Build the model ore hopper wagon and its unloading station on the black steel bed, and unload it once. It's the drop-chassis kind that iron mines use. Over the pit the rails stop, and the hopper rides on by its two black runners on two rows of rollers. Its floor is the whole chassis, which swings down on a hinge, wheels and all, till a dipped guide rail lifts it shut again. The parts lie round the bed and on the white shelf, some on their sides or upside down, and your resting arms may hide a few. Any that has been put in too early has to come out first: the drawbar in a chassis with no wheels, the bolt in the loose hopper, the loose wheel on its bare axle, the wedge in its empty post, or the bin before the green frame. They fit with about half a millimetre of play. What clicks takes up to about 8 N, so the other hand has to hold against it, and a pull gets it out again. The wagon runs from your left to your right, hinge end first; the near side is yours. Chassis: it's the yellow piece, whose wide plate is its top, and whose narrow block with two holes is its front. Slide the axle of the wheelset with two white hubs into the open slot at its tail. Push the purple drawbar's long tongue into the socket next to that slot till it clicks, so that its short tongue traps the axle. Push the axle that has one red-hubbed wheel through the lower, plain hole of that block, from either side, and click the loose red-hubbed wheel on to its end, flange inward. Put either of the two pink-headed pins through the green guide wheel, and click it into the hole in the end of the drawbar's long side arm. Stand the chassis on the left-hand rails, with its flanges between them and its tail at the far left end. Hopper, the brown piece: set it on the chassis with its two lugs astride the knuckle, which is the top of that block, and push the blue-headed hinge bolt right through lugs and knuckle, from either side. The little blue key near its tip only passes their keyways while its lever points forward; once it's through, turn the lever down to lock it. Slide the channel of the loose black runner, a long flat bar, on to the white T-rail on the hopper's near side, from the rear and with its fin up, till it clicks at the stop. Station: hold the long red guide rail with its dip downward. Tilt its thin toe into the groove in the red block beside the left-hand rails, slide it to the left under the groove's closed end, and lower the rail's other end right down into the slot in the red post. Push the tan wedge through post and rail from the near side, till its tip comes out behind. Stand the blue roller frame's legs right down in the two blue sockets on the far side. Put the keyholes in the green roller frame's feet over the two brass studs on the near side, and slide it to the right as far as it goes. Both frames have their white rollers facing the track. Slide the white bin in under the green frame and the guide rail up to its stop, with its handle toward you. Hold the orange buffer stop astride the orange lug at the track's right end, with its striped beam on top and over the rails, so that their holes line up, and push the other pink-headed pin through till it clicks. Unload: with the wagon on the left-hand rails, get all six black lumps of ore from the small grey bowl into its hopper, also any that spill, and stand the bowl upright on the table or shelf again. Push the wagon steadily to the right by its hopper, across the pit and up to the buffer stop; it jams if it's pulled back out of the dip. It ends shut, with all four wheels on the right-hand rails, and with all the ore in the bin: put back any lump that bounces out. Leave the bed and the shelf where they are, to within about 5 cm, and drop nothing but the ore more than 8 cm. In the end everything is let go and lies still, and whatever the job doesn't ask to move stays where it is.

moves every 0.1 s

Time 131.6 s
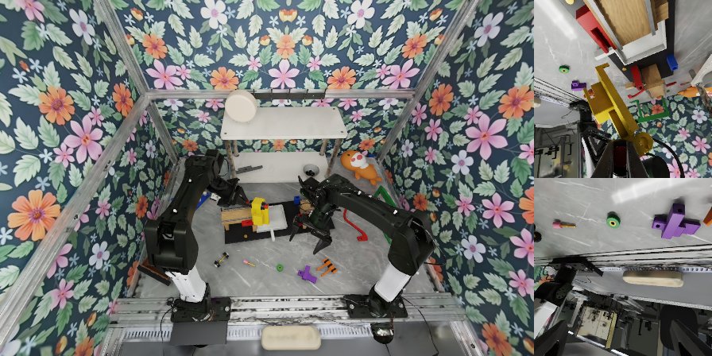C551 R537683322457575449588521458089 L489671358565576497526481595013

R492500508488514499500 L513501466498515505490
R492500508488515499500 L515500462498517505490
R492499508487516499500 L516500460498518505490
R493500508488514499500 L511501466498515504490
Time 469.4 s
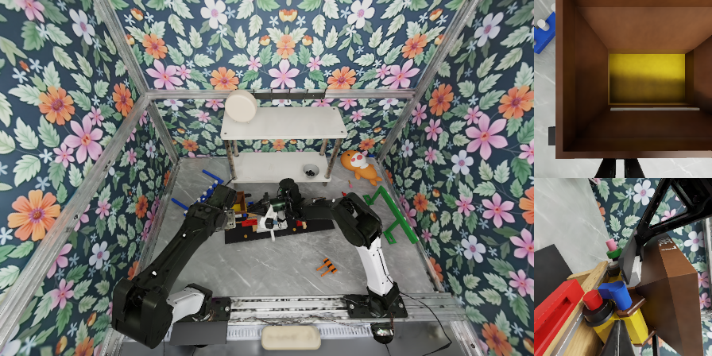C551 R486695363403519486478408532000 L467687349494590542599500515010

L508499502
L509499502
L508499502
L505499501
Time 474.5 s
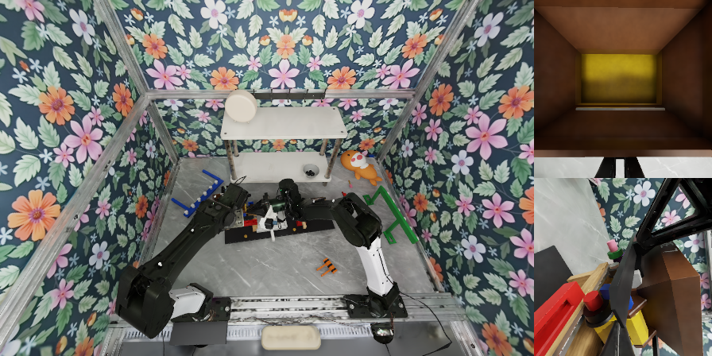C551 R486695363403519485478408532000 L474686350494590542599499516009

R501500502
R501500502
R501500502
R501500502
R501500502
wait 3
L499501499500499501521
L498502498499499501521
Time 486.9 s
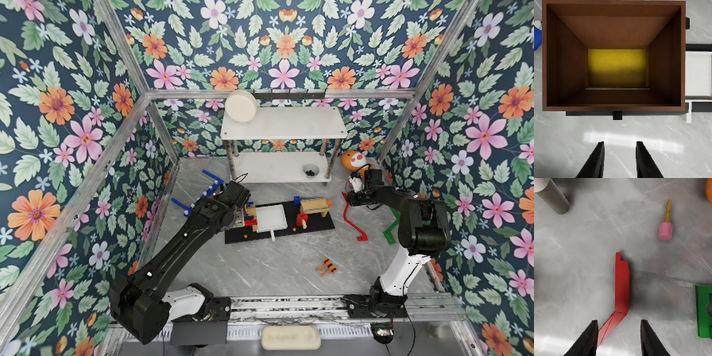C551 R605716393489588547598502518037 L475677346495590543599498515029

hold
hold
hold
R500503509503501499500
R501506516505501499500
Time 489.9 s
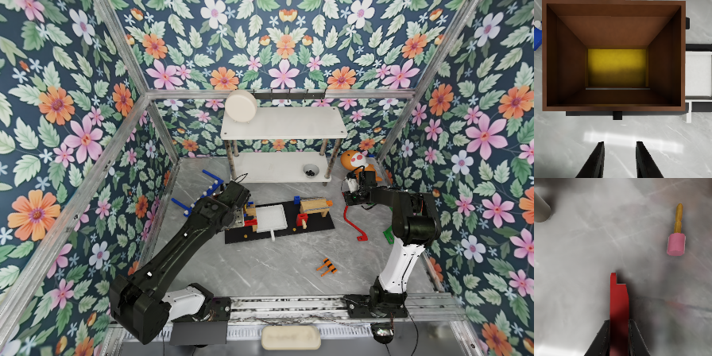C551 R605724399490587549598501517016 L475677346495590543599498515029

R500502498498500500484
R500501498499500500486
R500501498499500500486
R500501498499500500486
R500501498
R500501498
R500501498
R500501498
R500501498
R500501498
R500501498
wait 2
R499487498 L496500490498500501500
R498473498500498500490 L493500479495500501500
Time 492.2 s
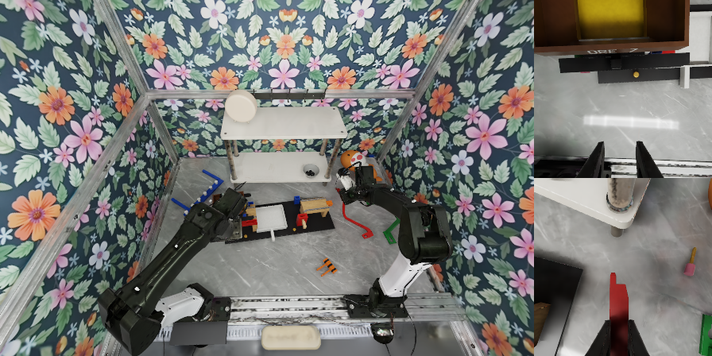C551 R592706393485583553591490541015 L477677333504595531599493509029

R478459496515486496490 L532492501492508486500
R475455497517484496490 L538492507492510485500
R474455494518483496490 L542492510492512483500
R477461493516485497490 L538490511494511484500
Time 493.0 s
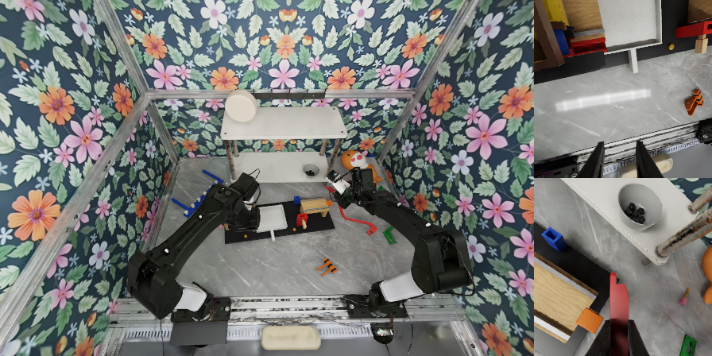C551 R578690384475574562573472563015 L496679338530595508596471498029

R475456488520484497490 L536493514493509483500
R479461491518487498490 L532491513495508485500
R478458489520486498490 L534492515495509484500
R477457487521485498490 L536492515494509483500
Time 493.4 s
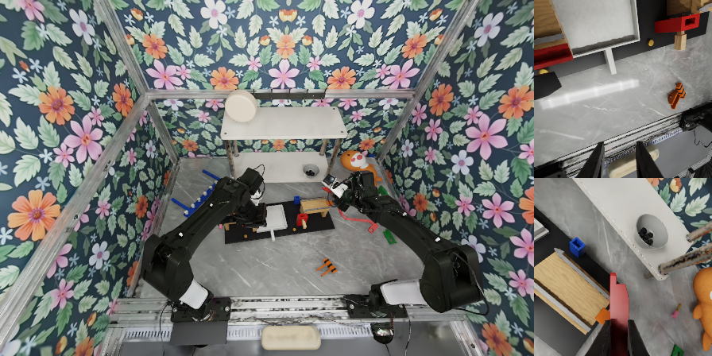C551 R572683378469569566562462569015 L505680342540592498591460495029

R481462489519487499490 L530491514495507485500
R479458486520486499490 L530495515495507485500
R478457484522485499490 L529496516494507484500
R481463487519487500490 L525493515496506486500
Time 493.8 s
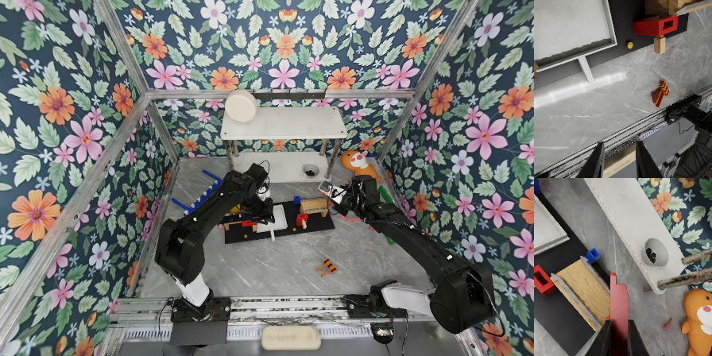C551 R567677372462562568550452572015 L512683347549586489586450494029

R479461484521486500490 L518499517497504491500
R478459482522484500490 L511502517499502496500
R480465484519486500490 L508499515500501497500
R477463482520484501490 L505497510500501497500
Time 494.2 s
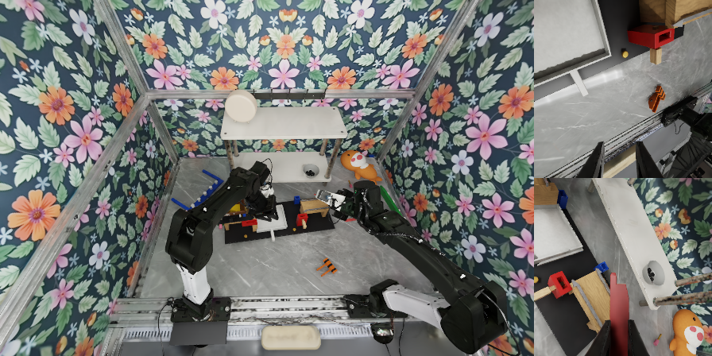C551 R562671365454556569538442572015 L515686351551585486585448494029

R474464480520482502490 L503493505501501496500
R477470484517485502490 L504490504501501496500
R473470483516482503490 L504490504501501496500
R469472483516479503490 L504490503501501496500
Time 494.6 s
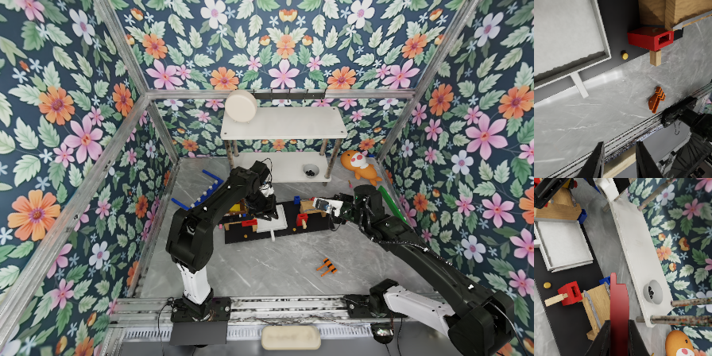C551 R556668358444551565525436573016 L515685352551585487585448494029

R461476479515475504490 L503492502500501497500
R457478478514472504490 L502496500
R456481478513471505490 L501499499
R456484480511471506490 L500501498
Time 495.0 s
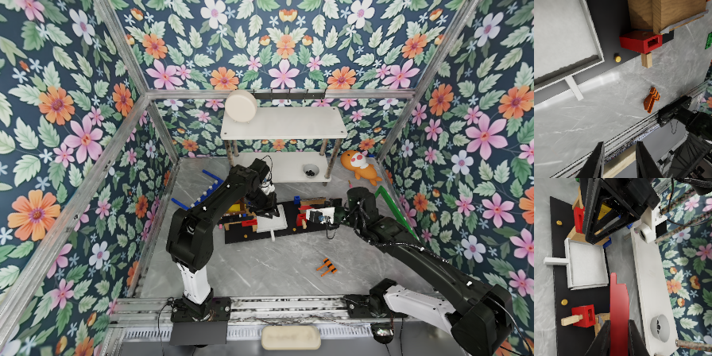C551 R544669351429550550505433574016 L516684353554583487583445493029

R457485480510471506490 L499502498
R457483479510470507490
R459480478511471508490
R460476478512471510490
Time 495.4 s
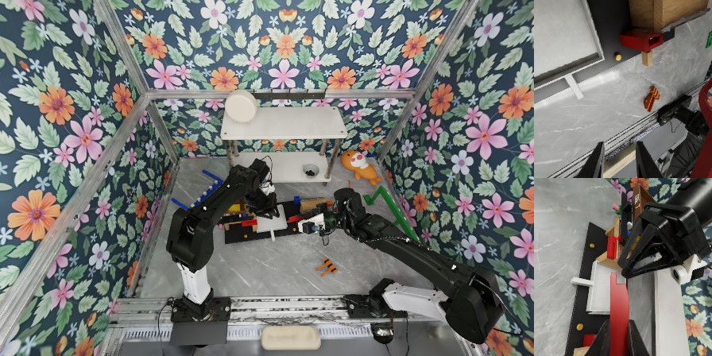C551 R534674343419551528485435574016 L516684353554583487583445493029

R461473477513471511490
R462474476512471512490
R464475474512471512490
R465477473511471513490
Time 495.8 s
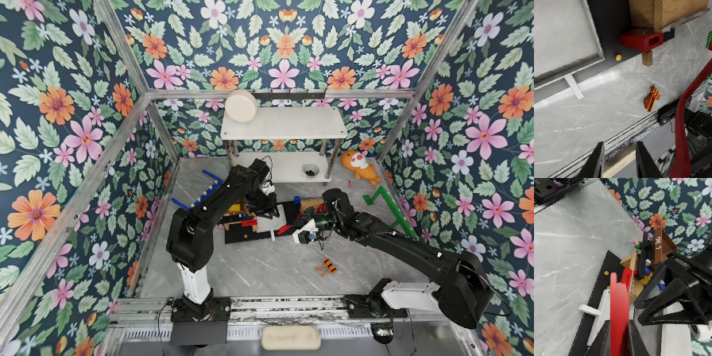C551 R524676335412547506468432566016 L516684353554583487583445493029

R468477472510472514490
R469478471509472515490
R472479470509472515490
R473479470509473515490
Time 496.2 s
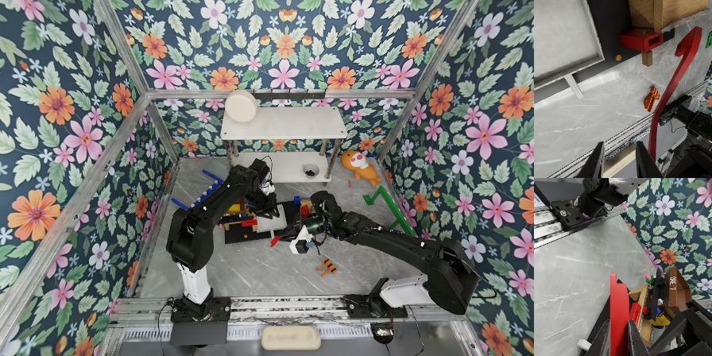C551 R516677326411543484456430556016 L516684353554583487583445493029

R480477478508479514490
R483477481507481514490
R486478483506483514490
R486480483506484513490
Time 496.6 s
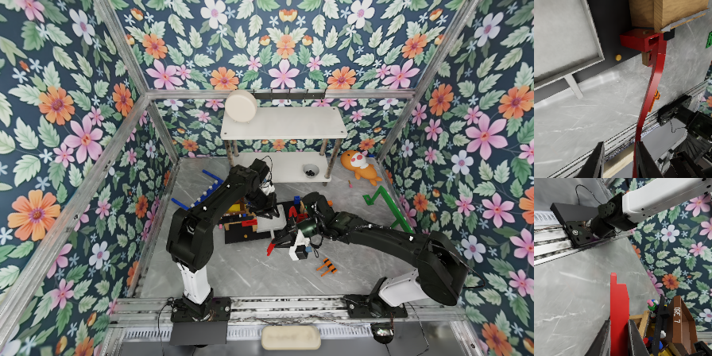C551 R512678320412538470452426547016 L516684353554583487583445493029

R488482485505486512490
R489483489505489510490
R489484493504492509490
R489485495504493508490
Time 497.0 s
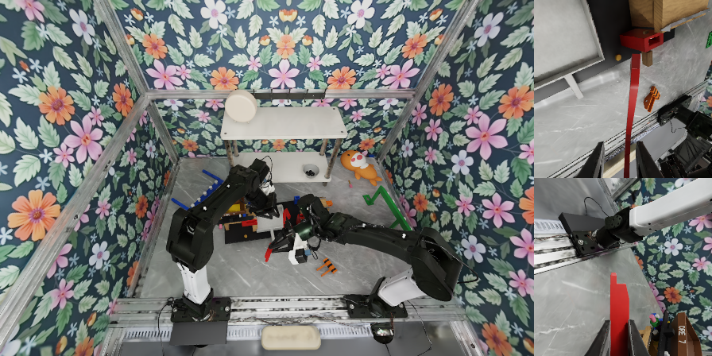C551 R510679317414536463450425543016 L516684353554583487583445493029

R490487496503494507490
R490487497503495506490
R491487497503495506490
R492485498503496507490
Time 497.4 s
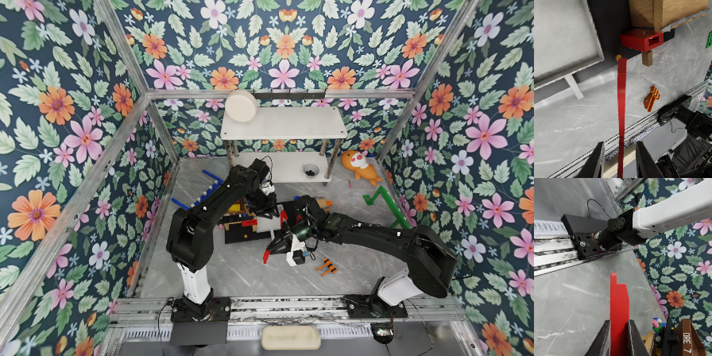C551 R509680316415536461449425542016 L516684352554583487583445493029

R494485499503497507490
R495484499503497507490
R496484499503497507490
R496484499503497506490
R496485499502497506490
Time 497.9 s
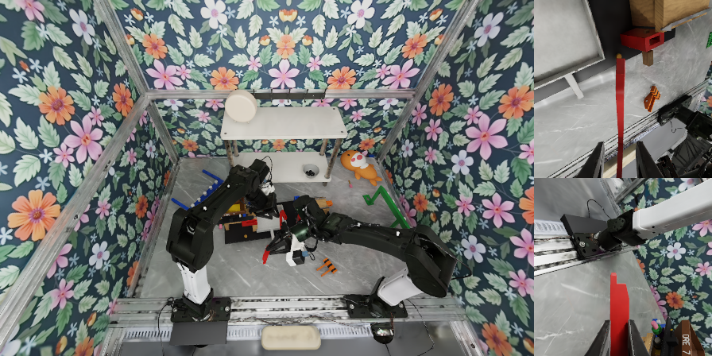C551 R508679316415536461449424541016 L516684352553583486583445493029

R496485499502497506490
R497488499502498505490
R498492499501499503490
R499496499
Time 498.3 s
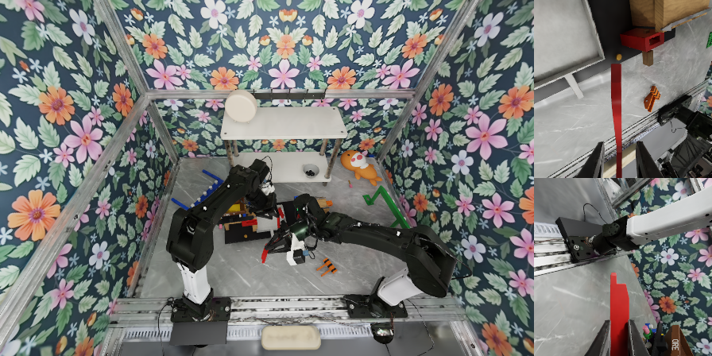C551 R507677316415532459452421538016 L516684352553583486583445493029

R500497500
R501498500
hold
hold
hold
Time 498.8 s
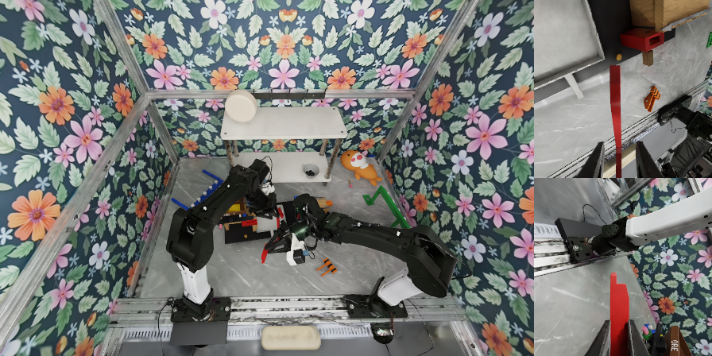C551 R507676316414532459452421539016 L516684352553583486583445493029

L507506504502499499500
L512511507504498498500
L516514509505498498500
L515510510505498497500
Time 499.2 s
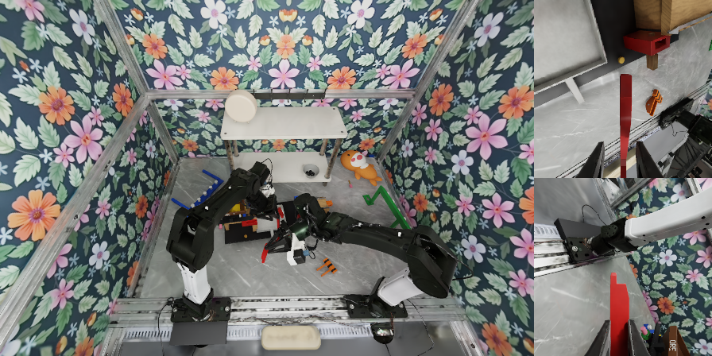C551 R507676315414532459452421538016 L517688353554583488583445494029

L513507506504499498500
L509506501502499500500
L506506498500500501500
L505506496499500501500
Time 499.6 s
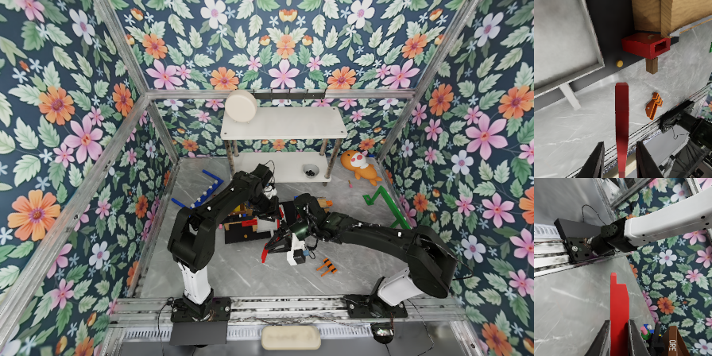C551 R507676315414532459452421538016 L518690353554583488583445494029

L504506496499500501500
L503507495498501501500
L504506495
L504504496
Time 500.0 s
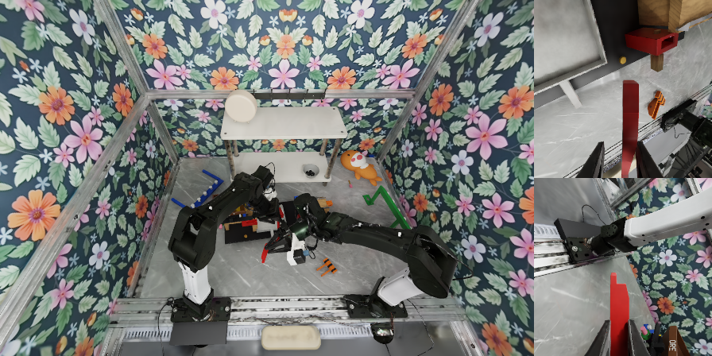C551 R507676315414532459452421538016 L518692351553584486584446495029

L504503497
L505500499
L505499501
L505499501
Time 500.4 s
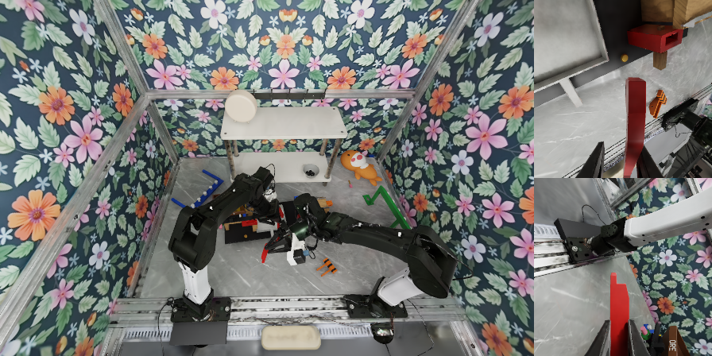C551 R507676315414532459452421538016 L518692351553584485584446495029

L505499501
L504499501
L503499501
hold
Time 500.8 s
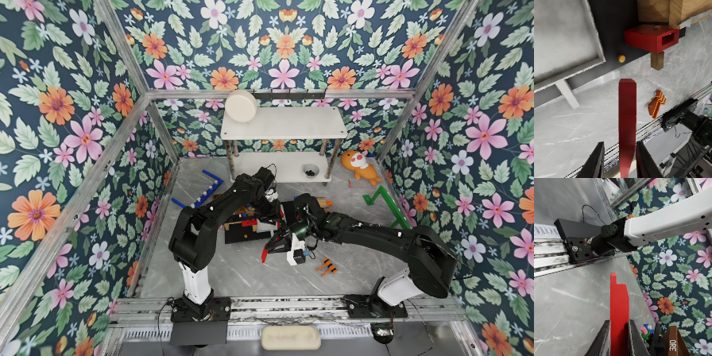C551 R507676315414532459452421539016 L519692351553584486584446494029

hold
hold
hold
L500499500500500501470
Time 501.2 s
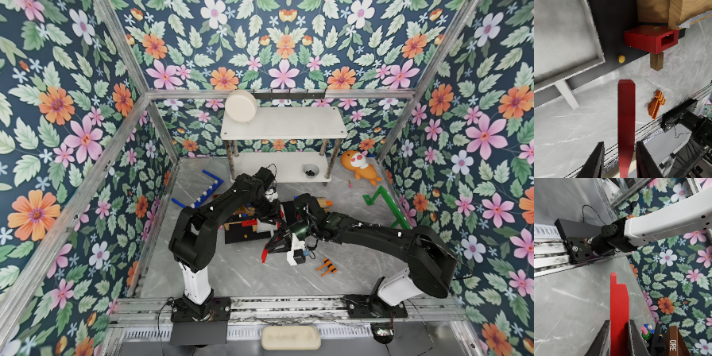C551 R507676315414532459452421539016 L519692351553583486584446494020

L500499500500500501470
L500499501500500501489
L499499501500501501493
L499499501500501501493
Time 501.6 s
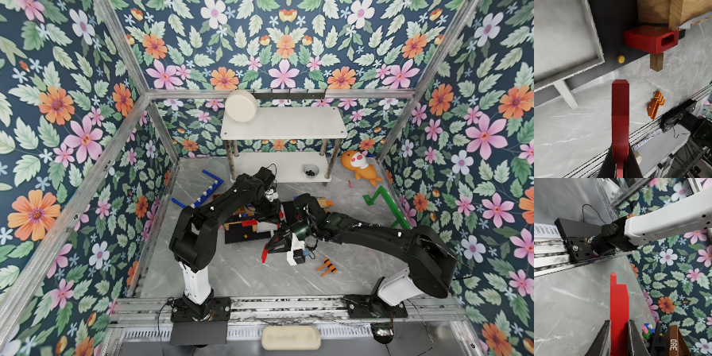C551 R507676316414532460452421539016 L520692351553583486584446495008

L499499501501501500493
hold
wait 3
R503502496498498499523
R505505492497496498523
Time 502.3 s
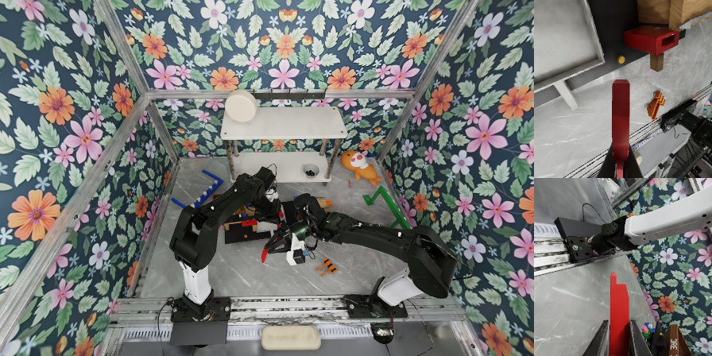C551 R507676316414533460452421539027 L520692351553584486584446494008

R515504492495495497519
R523501494494495497500 L501498499
R525499496494496497500 L501498498
R519494501497498499500 L501498498
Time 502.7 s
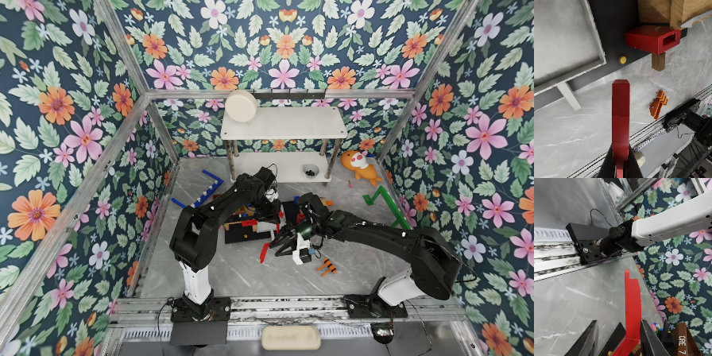C551 R513677315416534457449424541037 L519693351552584486584447492008

R511493502499498501500 L501498499
R506491505501499502500 L501498499
R504489507502500503500 L501498499
R502487508503500503500 L501498499
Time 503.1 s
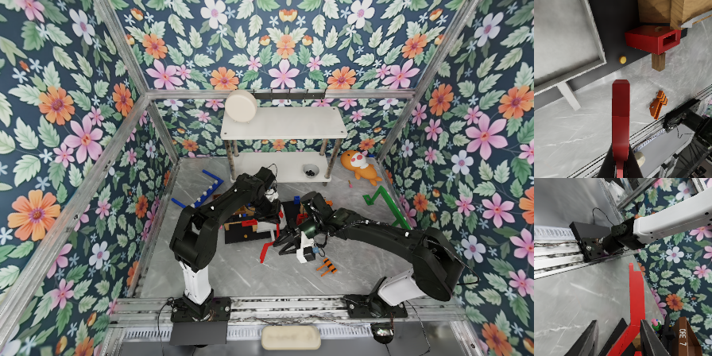C551 R515677317416534458449425541037 L519693351552584486584447493008

R501485508503500504500 L501498499
R501485509503500504500 L501498499
R501487508503500504500 L501498499
R500488506502500503500 L501498499
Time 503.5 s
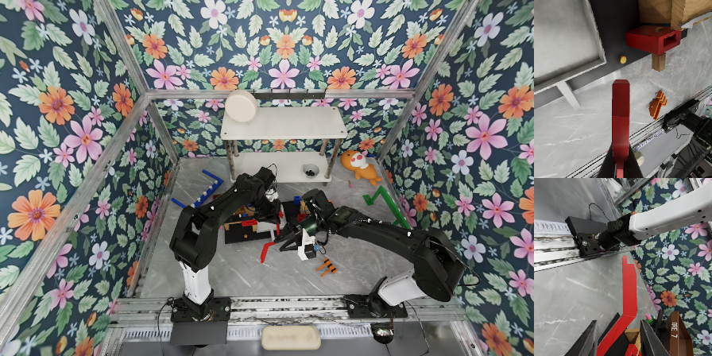C551 R516676319415534460451423540037 L519693351552584486584447494008

R500489503501499503500
R499489502501499503500
R499489502501499503500
R499490501501498503500
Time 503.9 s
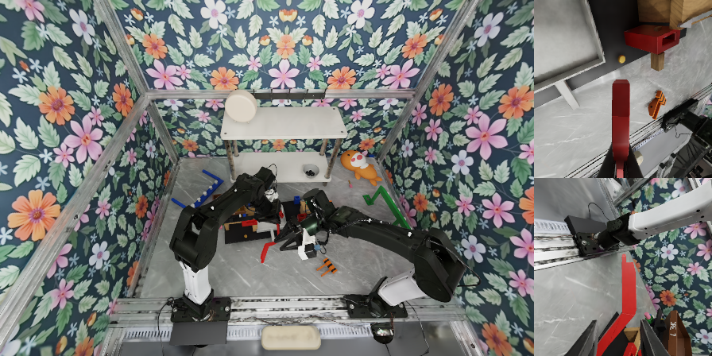C551 R516675319415534460451422540037 L520692351553584485584446494008

R499490501501498502500
R499491501
R499495500
R500501499
